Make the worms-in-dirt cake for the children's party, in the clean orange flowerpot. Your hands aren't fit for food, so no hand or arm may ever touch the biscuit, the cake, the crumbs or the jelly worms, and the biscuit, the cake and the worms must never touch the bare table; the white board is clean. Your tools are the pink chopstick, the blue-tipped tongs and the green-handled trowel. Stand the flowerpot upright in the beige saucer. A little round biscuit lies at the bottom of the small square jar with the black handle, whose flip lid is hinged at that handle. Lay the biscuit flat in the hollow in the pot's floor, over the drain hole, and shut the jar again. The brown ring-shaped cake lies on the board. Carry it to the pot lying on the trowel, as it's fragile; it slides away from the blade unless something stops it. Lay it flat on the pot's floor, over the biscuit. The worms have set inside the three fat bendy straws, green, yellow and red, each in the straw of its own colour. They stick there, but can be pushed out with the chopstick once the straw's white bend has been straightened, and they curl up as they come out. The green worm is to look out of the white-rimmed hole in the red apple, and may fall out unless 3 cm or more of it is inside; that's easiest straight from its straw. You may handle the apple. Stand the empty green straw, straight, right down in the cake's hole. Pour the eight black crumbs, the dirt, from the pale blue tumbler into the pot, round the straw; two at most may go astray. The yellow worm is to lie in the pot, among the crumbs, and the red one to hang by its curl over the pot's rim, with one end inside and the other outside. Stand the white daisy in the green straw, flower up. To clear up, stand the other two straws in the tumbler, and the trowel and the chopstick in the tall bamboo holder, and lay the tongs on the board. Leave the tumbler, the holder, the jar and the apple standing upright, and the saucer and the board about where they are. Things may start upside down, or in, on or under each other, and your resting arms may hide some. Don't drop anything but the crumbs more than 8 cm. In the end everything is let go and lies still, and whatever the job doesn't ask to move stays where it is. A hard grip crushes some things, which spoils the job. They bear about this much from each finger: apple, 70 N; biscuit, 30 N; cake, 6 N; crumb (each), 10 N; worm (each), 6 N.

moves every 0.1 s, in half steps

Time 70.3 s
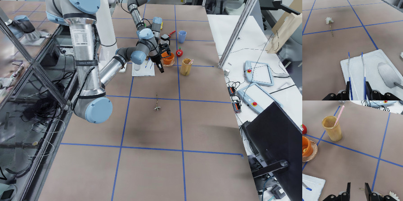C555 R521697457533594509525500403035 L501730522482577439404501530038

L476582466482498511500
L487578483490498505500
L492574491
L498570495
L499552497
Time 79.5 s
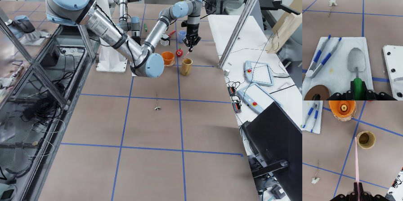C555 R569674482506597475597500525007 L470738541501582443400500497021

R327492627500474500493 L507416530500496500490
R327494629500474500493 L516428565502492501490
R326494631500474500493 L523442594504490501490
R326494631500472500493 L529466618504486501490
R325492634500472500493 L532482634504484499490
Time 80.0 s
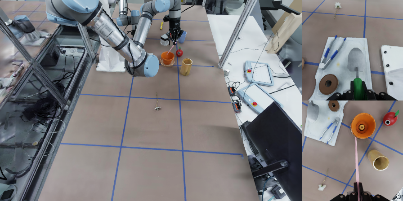C555 R543674501510597476593500538007 L472729552503583444400499493021

R325492634500472500493 L534492643504484499490
R325494634500472500493 L535498645504484499490
R331518630500474500493 L536500648504484499490
R339542624500476500493 L536502648506484502490
R373580598502480501493 L536504648506482502490
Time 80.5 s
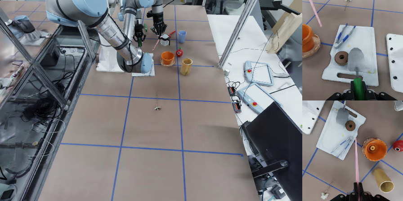C555 R517676521513597477586501550007 L478729574508584447401500485021

R407610574502486501493 L534504647506482502490
R441614548503490499493 L530504633504484501490
R468612525 L529502620504486501490
R483582513 L521500586503490499490
R492552506 L515498556502494501490
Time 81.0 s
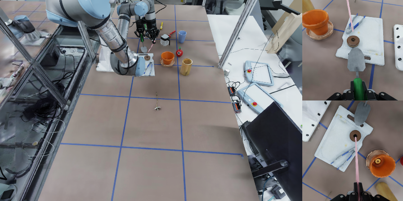C555 R508691528514597479584500555007 L482730593511586450403499478021

R497528503 L507498530
R499514502 L504498514
R499506502 L500498506
hold
hold
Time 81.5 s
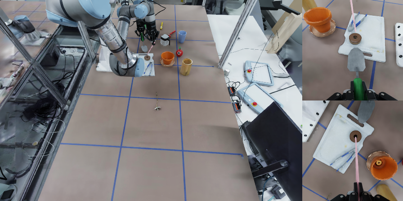C555 R508694528514597479584500555007 L483730595511586450403499477021

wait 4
R502516501 L503516492
R501534503 L503530486501498498490
R501546503 L505542479
R500554500 L507548475
R500552500 L505544474
R498550499 L505538474
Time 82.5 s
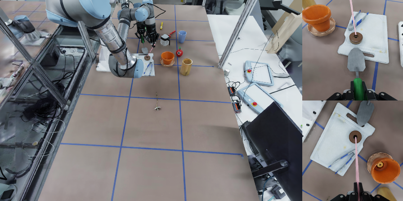C555 R508700529514597479584500555007 L483735593512586450403500476021

R499536497 L507526468
R499526497 L509518463
R499516497 L508510458
R501508498 L511508455
R501504498 L512504453
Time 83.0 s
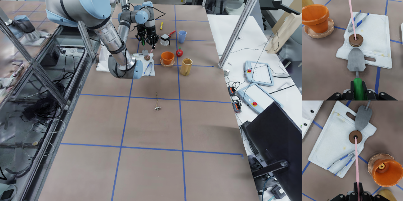C555 R508704529514597479584500555007 L484737587513586450403500476021

L512504451
L512504451
L512504451
L512502451
L512502451
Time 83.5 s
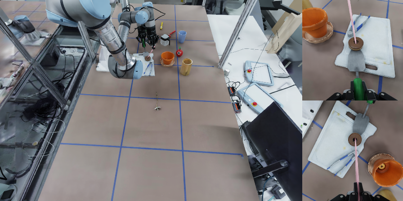C555 R508704528514597479584500555007 L486737580513586450403500476021

L512502451
L511502451
L511504451
L511504449
L509504461
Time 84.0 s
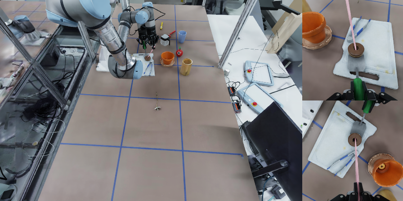C555 R508704528514597479584500555007 L488737572512586450403500476021

L507502473
R501482498 L505502485
R501462496 L503502492
R503436486 L503502499
R505414479 L502504501
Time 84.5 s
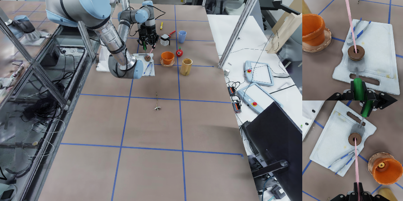C555 R508701528514597479584500555007 L488737570513586450403500476021

R512394447502504501493 L501498503494500498490
R518380417504506501493 L501492504489500496490
R518394375510524501493 L498486506482500496490
R517414341518540502493 L497482508479500495490
R512446312527558503493 L496486507482500496490
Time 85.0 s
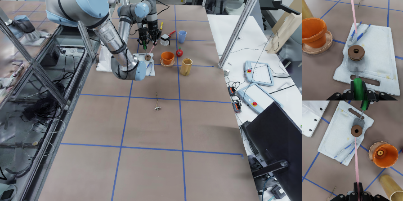C555 R511686514512597481588499548007 L489736570514582445403500476021

R508470298533572503493 L496490505488500498490
R504488290537582502493 L496494505494500498490
R502498285539586503493 L497496503
R502502285541590504493
R501504282541590504493
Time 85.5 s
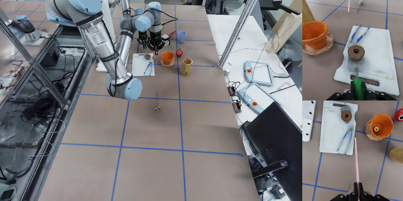C555 R512684482506600496600495507007 L488735571515580442403500476021

R502502291539588503493
R501502301537584502493
R500502329533572503493
R499500354528562503493
R497500398520542503493
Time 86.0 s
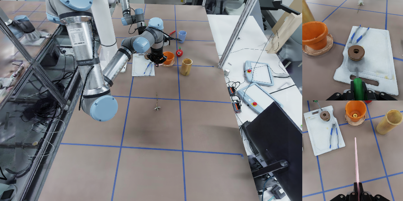C555 R512685454506599512594498466007 L488734571515580442403500476021

R499498436512526502493
R498500463506514500493
R500500483503508499493
R501500492
hold
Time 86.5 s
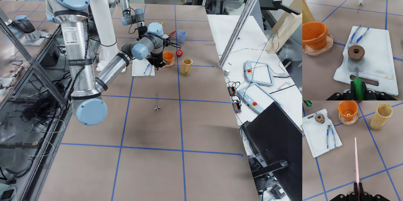C555 R512685448507599516591500458007 L488734571515580442403500476021

hold
hold
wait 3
L518486498
L533470496
L555450494
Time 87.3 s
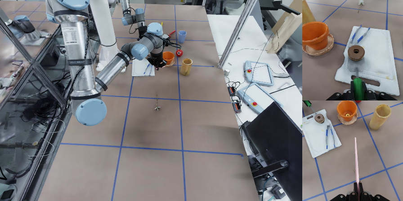C555 R512685448508598516591500458007 L490733571515580442403500476021

L571430491
L584420489
L591414487
L598418485500504500490
L605422483500506500490
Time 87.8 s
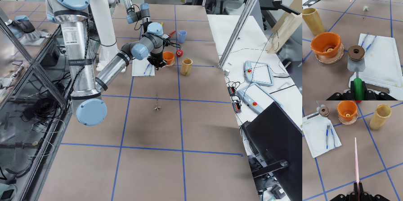C555 R512685448508598516591500458007 L502723569515580442403500476021

L611436483500510500490
L618448483500514500490
L623466485502518501490
L626478484504520501490
L629488483504522501490
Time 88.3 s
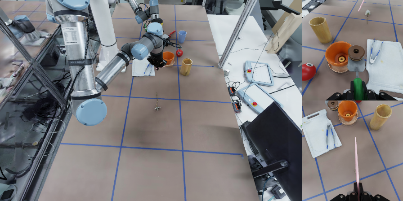C555 R512685448507598516591500458007 L520716566510581442401500483021

L630492483504524501490
L622496485504524501490
L613496486502522501490
L582496490502516501490
L553496493500510500490
